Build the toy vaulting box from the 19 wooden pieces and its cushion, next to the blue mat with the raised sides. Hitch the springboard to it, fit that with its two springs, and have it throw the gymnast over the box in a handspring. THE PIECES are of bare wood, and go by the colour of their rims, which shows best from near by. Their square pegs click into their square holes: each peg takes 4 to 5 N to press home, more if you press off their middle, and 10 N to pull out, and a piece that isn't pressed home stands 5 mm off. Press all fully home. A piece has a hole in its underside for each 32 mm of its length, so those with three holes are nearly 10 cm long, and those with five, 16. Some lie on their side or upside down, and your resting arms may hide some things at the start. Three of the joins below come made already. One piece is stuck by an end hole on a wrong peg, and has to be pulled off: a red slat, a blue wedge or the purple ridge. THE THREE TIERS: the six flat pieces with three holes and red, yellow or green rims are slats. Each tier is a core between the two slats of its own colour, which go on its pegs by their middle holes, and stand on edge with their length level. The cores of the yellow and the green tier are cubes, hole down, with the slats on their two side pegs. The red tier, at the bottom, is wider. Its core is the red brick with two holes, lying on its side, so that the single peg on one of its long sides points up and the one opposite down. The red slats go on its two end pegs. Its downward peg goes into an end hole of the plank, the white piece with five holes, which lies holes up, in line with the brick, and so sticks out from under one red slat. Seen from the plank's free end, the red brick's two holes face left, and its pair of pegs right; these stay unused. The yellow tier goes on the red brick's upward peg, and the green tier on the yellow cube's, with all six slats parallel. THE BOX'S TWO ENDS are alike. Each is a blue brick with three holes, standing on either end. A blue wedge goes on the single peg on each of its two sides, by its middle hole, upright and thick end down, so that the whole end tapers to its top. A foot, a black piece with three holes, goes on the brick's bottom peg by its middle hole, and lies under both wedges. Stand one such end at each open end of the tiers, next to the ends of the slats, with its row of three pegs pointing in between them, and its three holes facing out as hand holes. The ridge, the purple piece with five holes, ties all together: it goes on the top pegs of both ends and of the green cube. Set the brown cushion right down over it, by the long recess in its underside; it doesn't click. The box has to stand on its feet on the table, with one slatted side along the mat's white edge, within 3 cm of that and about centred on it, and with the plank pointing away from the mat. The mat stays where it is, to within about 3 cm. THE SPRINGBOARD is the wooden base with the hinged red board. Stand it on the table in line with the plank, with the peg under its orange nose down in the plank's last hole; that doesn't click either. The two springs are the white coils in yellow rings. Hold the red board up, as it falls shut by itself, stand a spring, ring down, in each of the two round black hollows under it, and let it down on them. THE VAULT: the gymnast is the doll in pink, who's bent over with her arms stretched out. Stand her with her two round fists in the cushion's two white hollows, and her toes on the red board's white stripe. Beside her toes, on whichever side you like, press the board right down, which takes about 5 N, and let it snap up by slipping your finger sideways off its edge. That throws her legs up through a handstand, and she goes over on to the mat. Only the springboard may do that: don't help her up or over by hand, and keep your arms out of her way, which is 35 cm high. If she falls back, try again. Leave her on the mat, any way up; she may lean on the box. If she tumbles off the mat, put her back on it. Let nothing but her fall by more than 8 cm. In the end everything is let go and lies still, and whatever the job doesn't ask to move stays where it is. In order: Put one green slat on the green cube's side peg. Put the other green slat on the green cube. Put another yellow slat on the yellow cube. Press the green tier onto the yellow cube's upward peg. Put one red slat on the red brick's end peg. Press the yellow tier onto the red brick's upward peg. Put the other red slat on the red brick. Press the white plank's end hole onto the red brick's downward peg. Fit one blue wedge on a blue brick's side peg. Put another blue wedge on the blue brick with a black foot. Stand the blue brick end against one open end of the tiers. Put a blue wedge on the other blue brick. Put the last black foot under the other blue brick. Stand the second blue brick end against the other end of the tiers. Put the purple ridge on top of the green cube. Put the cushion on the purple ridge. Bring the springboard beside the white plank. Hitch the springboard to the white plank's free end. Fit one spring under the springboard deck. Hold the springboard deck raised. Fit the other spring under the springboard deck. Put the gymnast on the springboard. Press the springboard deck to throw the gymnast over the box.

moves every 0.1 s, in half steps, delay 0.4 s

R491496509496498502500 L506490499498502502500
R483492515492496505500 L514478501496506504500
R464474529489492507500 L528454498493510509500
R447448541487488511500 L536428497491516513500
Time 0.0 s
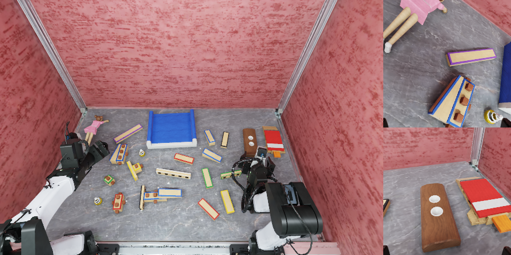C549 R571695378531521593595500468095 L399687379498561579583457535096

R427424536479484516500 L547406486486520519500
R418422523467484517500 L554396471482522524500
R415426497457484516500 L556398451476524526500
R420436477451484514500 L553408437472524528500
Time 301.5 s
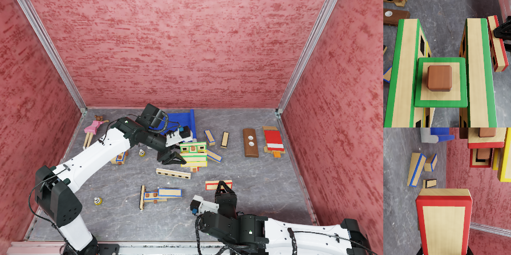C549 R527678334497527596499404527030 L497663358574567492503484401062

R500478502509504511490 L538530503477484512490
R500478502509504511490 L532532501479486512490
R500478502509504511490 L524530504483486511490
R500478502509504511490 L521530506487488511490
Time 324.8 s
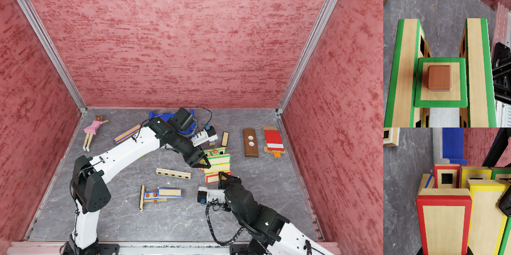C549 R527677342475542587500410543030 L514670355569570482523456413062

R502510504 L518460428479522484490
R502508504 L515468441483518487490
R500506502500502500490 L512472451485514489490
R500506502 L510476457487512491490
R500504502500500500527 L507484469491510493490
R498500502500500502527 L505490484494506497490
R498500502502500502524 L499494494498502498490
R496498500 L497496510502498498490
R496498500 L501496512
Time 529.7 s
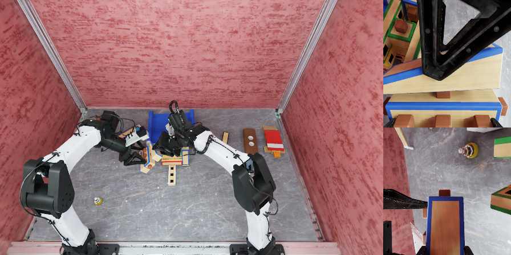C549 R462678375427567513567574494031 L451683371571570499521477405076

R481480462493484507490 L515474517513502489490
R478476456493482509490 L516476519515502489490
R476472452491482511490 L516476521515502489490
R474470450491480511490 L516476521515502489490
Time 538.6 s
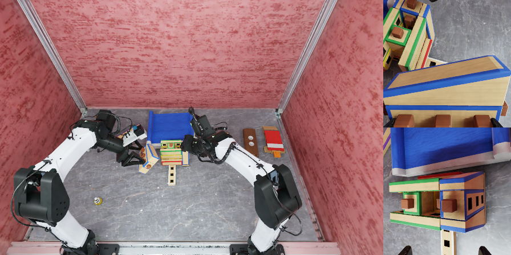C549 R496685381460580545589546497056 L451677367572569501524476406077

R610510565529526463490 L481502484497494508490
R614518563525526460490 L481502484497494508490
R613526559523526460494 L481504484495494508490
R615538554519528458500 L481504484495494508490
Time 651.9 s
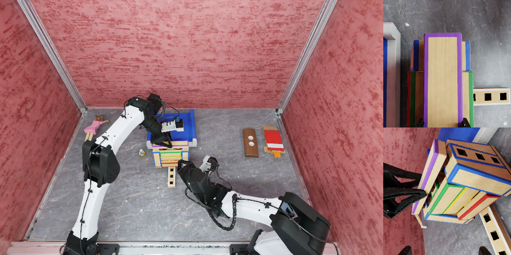C549 R490684360460541582539589476057 L477689389550586487504483402031

L494520495507500507490
L494520495507500507490
L494520495507498507490
L494520495507498507490
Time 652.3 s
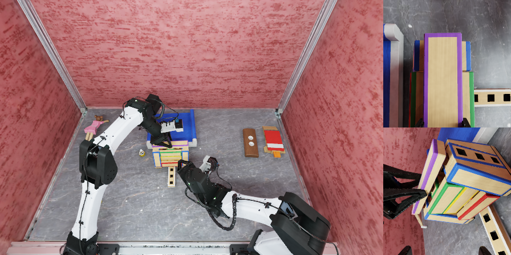C549 R490684360460541582539589476057 L477689389551585490504486401031

L494520495507498507490
L494518495507498509490
L492518495505498510490
L492516495507498509490
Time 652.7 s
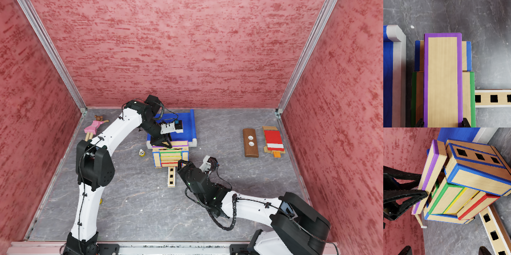C549 R490684360460541582539589476057 L477689389551586494503491400031

L491518493507498509490
L491518493507498509490
L489520493503498510490
L489522493499498510490
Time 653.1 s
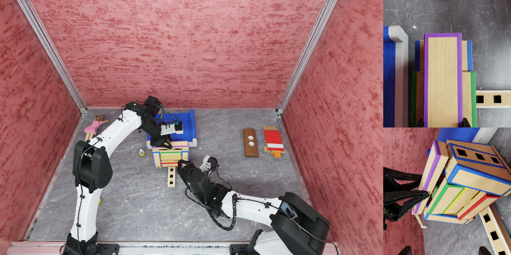C549 R490684360460541582539589476057 L477689389551586497503494400031

L489522491499498510490
L489522491499498510490
L489522491497498510490
L489522491497498510490
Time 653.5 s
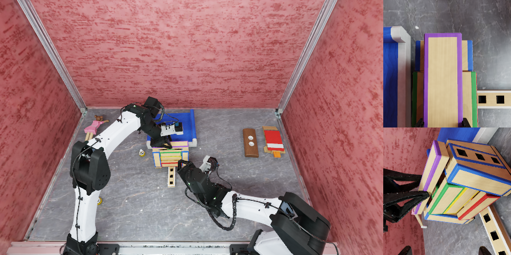C549 R490684360460541582539589476057 L477689389551586499503497400031

L489522491497498510490
L489522491497498510490
L489522491497498510490
L489522491497498510490
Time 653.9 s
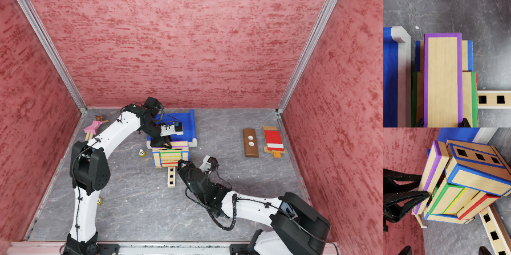C549 R490684360460541582539589476057 L477689389551586500503498400031

L485534489495498512490
L483548487493498517490
L474568482488498523490
L466586475484496527490
L455598470477496538490
L443610469472496549490
L445608463476496548490
L444608459482496546490
L445606465478496542490
L445600469471494541490
L445600465474496542490
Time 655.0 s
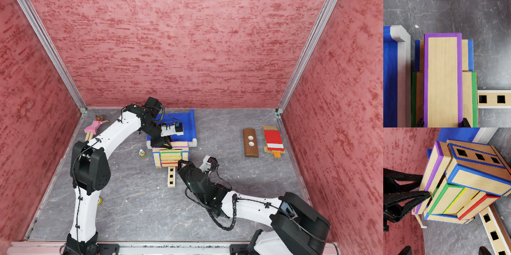C549 R490684360460541582539589476057 L477690389549587499503497400031

L444602461479496542490
L455604464474496530490
L465604467467496519490
L463606463470496521490
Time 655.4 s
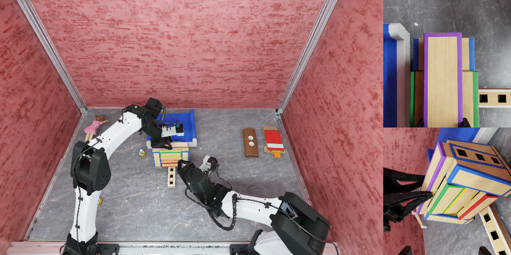C549 R490684360460541582539589476057 L477691389548588500503498400031

L464608457474496522490
L465606461472498522490
L467602469468498523490
L463606463468496527490
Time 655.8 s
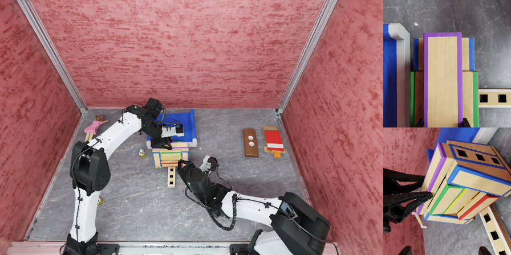C549 R490684360460541582539589476057 L477691389549587500503499400031

L462608457474496528490
L459602461477496532490
L458590474477496534490
L457594472473496536490
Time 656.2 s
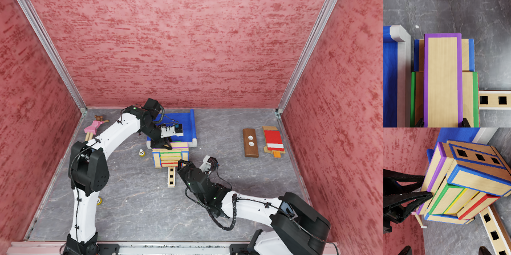C549 R490684360460541582539589476057 L477691389551586500503499400031

L457594470475496534490
L457594470477496534490
L457594468477496534490
L457594468477496534490
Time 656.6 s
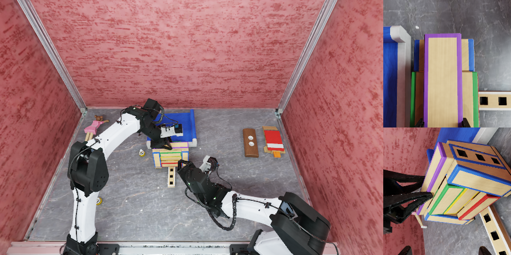C549 R490684360460541582539589476057 L477691389551586500503499400031

L457594470477496534490
L457594470477496534490
L457594470477496534490
L466580475482498528490
L472566480488498523490
L481546488491500517490
L492526495497500508490
L496512498503500506490
L502498504506500501490
L506482503508502497490
L511468507511502493490
L509466507512502495490
L508462505512502495490
L509462507510502495490
L509462507510502495490
L509462511511500493490
L511464517511498493490
L512464521513498493490
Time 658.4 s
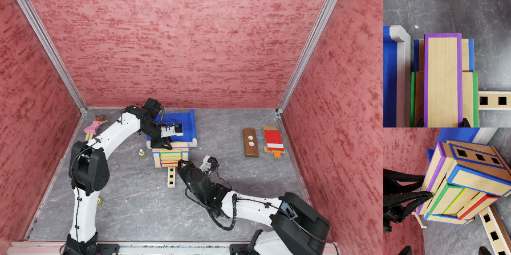C549 R490684360460541582539589476057 L477690389551586500503498400031

L512462525513496493490
L512462527513496493490
L513462529513496493490
L512466527515496491490
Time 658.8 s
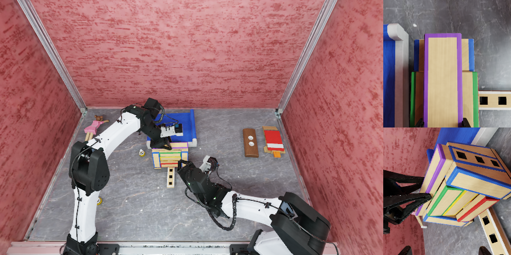C549 R490684360460541582539589476057 L477690388550586499503497400031

L512468525515496491490
L512474523513496493490
L510480523513498493490
L508486521514498495490
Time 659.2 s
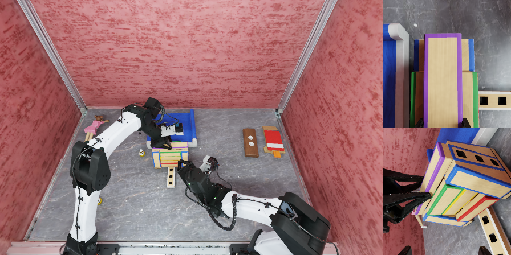C549 R490684360460541582539589476057 L477690389550587499504497400031

L508492519512496495490
L508496519510498497490
L506496520510496497490
L502502518508496499490
L501508516508496501490
L501508516508496501490
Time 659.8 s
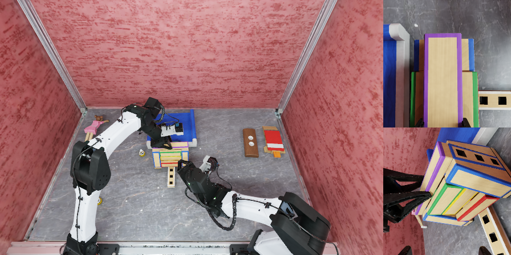C549 R490684360460541582539589476057 L477690389550586499504497400031

L501508516508496501490
L499506516508496501490
L499506516508496501490
L499508516508496501490
L499508516508496501490
L499506516508496501490
L499506516508496501490
L499508516508496501490
L499506516508496501490
L503496516510498499490
L505484516512498495490
L508472517512498495490
L508460517513498493490
L510456519513498493490
L508452519513498493490
L510450519513498493490
L512450521515498491490
L514452521515498491490
L514454521515500489490
L516454521515500489490
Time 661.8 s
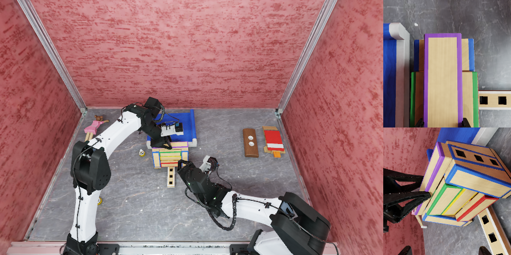C549 R490684360460541582539589476057 L477690389549587499505496400031

L516454521515500489490
L516454521517500489490
L516454521517500489490
L516454521517500489490
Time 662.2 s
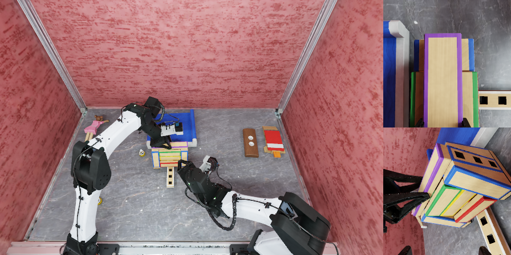C549 R490684360460541582539589476057 L476690388548587499505496400031

L516454523517500489490
L518448525519500486490
L522440526521500484490
L524432528524502480490
L529424530526502478490
L529424530526502478490
L529424530526502478490
L526426526524502478490
L526428524524502478490
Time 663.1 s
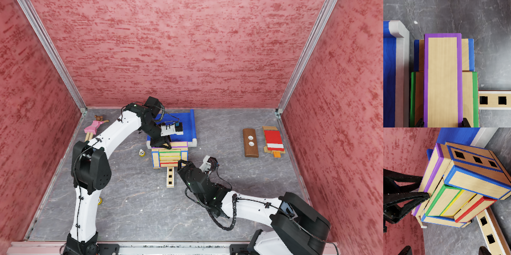C549 R490684360460541582539589476057 L477689389549587499505496400031

L526432524522502478490
L526436522522502478490
L524440520520502480490
L524446520520502480490
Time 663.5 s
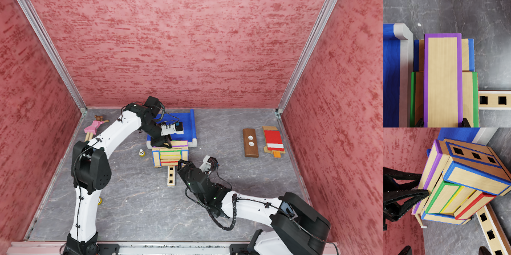C549 R490684360460541582539589476057 L477689390549587500505498400031

L521452516518502480490
L521458516519502482490
L517462513515502485490
L515468509513500489490
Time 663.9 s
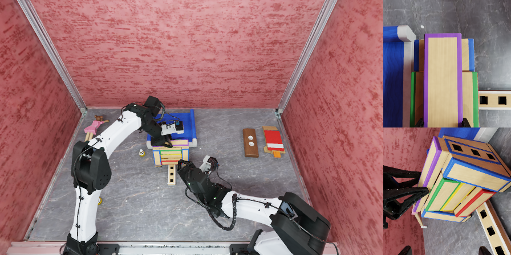C549 R490684360460541582539589476057 L477689391550587502505499400031

L513468509513500489490
L511474507511500491490
L505478508509500493490
L504484504508500495490
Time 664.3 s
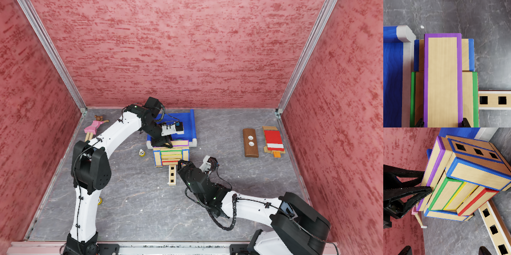C549 R490684360460541582539589476057 L478691391551586502505499400031

L502488504506500496490
L502492502506500497490
L498496500504500500490
L500496498
L500496500
L500496500
L498494500
L498496500
L498496500
L500496500
L500496500
L500494500
L498496500
L498496500
L498496500
L500496500
L500496500
L498496500
L498496500
L498496500
L500496500
L500496500
L500496500
L498496500
L498496500
L498496500
L498496500
L498496500
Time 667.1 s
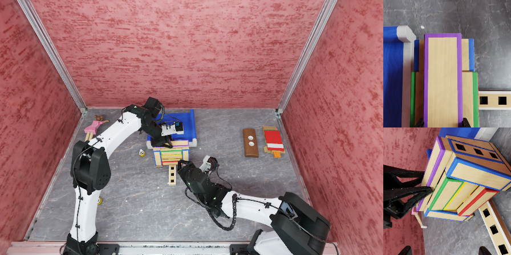C549 R490684360460541582539589476057 L478691391551586502505499400031

L500496500
hold
hold
L498496502
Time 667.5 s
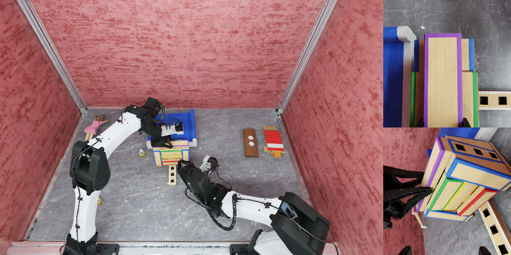C549 R490684360460541582539589476057 L477690391551586503505500400031

L498496502500498500527
L498496502500498500527
L500496502500500500523
L500494502
L500494502
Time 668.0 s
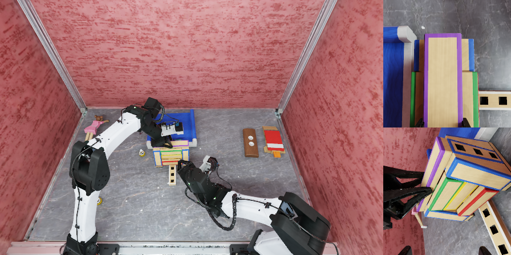C549 R490684360460541582539589476057 L477690391551586503505500400033

L500494502
R509500507502500496536 L498488502
R515502515503500492536 L494482501
R532508527504500482519 L488470501
R547510538504500474500 L482458502
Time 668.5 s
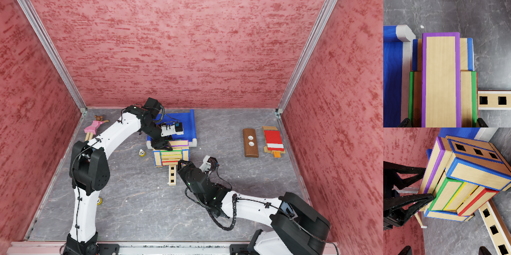C549 R490684360460541582539589476057 L477691390551586502505500400056

R562516545503498466500 L476444506
R566520545503496460500 L473432508508500497500
R555516537503494462500 L476434506508500497500
R555514535501492462500 L476432500506502497500
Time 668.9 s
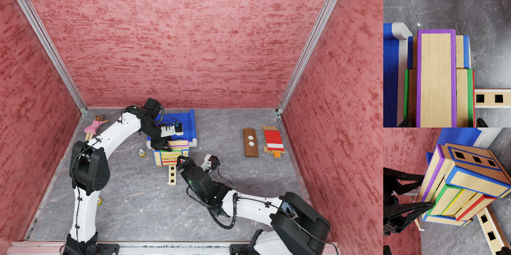C549 R494684364463541584543587476092 L476691389550587500505497400056

R559514537501490460500 L474432496506502497500
R555512535499490462500 L476436498506502497500
R557510537499490462500 L478446496
R557510537497488462500 L484450497504502498500
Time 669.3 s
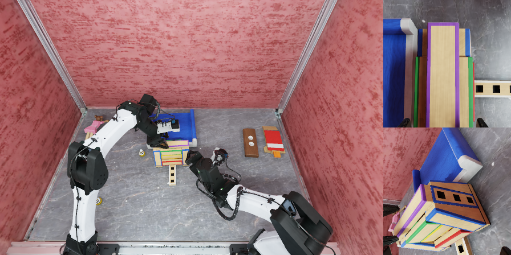C549 R505688371472546585558578476092 L473685390550587501506498400056

R557512537497488464500 L490456497506502496500
R561518537493488462500 L494462499506502496500
R563520535491486461500 L496470498504502496500
R561518535491486463500 L496474500504502496500
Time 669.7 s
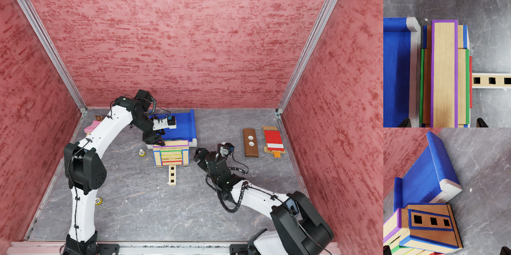C549 R516689377481550585571567477092 L469680390549587501506498400056

R565518535491486465500 L498472502506502496500
R565520535489484465500 L498472504506502496500
R565520535489486465500 L500472504506502496500
R567518536489484465500 L501472506506502496500
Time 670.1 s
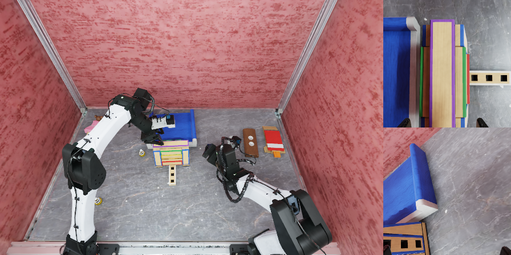C549 R528691383489555583582553476092 L469679389549587501506498400056

R568518538487484467500 L501474506506500496500
R570518538487484469500 L501478506506500496500
R570520538485484469500 L501480506506500496500
R569524534485482471500 L500480504506500496500
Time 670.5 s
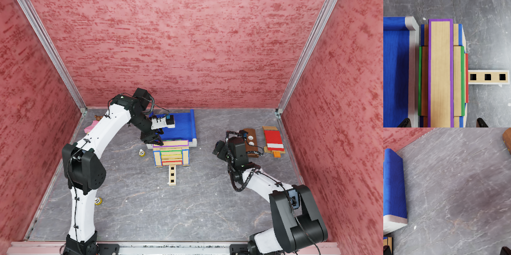C549 R540694388496559581590537477092 L469678389549587501505498400056

R567526534486482473500 L501480506506500496500
R569530530484482475500 L499480506506500496500
R565532527484482477500 L500480504506500496500
R556530523486484481500 L500480504506500496500
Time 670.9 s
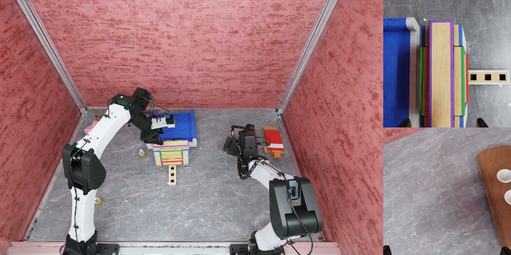C549 R554696395504563577595521478092 L469678389549587501505498400056

R544528516489486485500 L500480504506500496500
R531528513491488491500 L500478504506500496500
R525528510491488493500 L499478506506500496500
R521526510494490495500 L500480504506500496500
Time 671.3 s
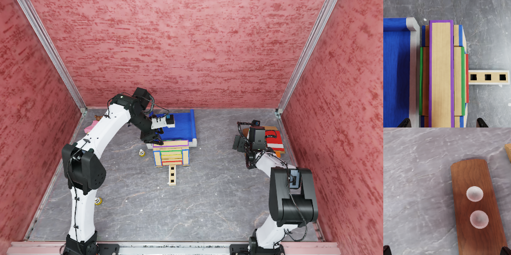C549 R566700399508567574598508481092 L469678389549587501505498400056

R517522511496492496500 L500482504504500496500
R513516511496494498500 L500482504504500496500
R511510513 L500482504504500496500
R509510513 L500482504504500496500
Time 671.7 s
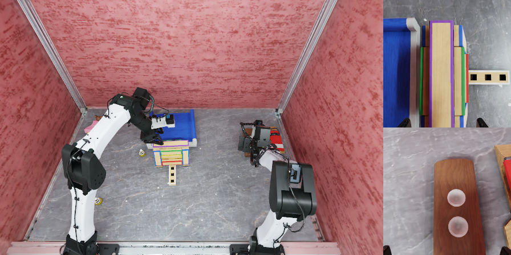C549 R571704400510570571599501485092 L469678389549587501506499400056

R507516509 L500482504504500496500
R505520510500496502500 L500482504504500496500
R503516510 L502484504
R503510510 L502486502
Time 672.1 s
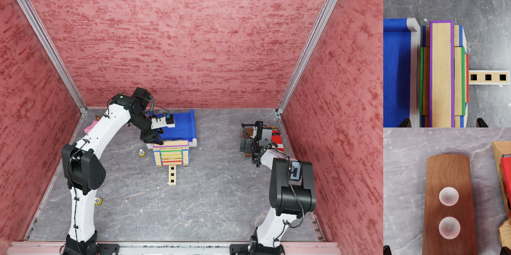C549 R573706400510571570599499486092 L469677389549587502506499400056

R503508508 L502492498
R501508506 L502496498
R501508506
R500510504
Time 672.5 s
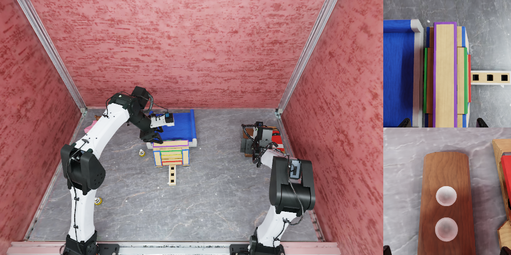C549 R574707401510571570599499487092 L468676390550586503506500400056

R500510504
R500510504
R500510504
R500510504
R500508504
R500504502
hold
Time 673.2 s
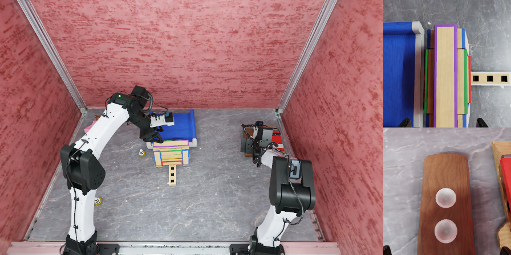C549 R574707401510571570599499487092 L469675390551586503506500400056

hold
hold
hold
R501502508
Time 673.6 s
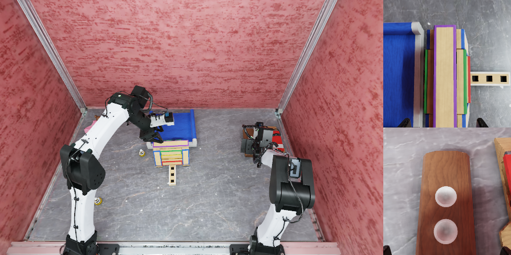C549 R574708401509571570599500488092 L469675390551586503506500400056

R503506512
R504508518
R504506522
R504506526
R502510528
R502516526
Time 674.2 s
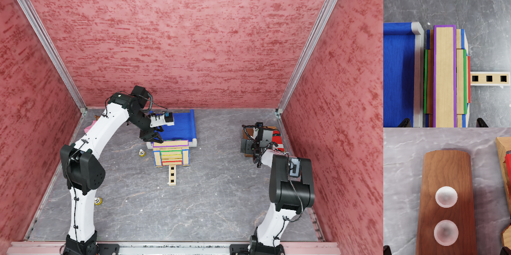C549 R574710402508572569599500488092 L469675390551586503506500400056

R502516526
R502510524
R502502522
R502500520
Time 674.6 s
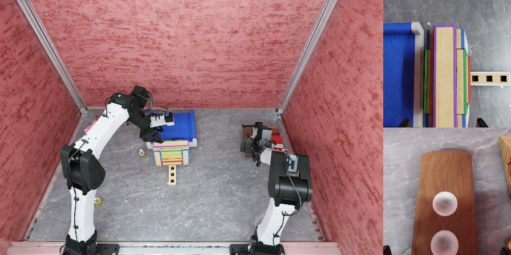C549 R575713405508572569599500488092 L469675390551586503506500400056

R502504520
R500506518
R499506516
R499502514
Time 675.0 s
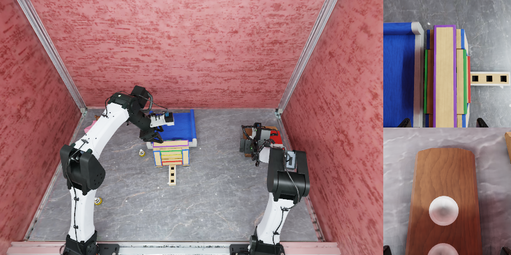C549 R575716407508572569599500488092 L469675390551586503506500400056

R499496514
R499494512
R499494510
R499494508
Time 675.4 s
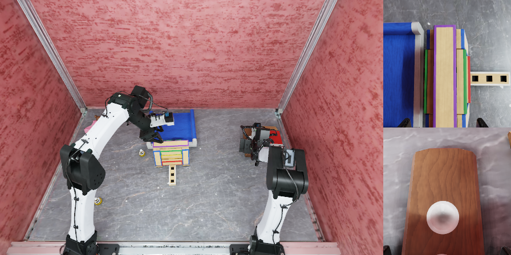C549 R575718408508572569599500488092 L469675390551586503506500400056

R499496508
R499496506
R499496506
R499496506
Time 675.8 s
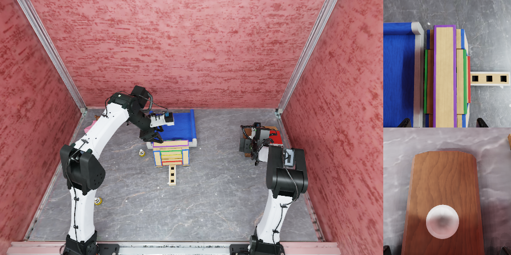C549 R575718409508571570599500488092 L469675390551586503506500400056

R499496506
R499496506
R499496506
R498498504
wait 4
R500500500500502500494
R500500500500502500494
R502500500500502500488
R502500500500502500488
R502500500500502500488
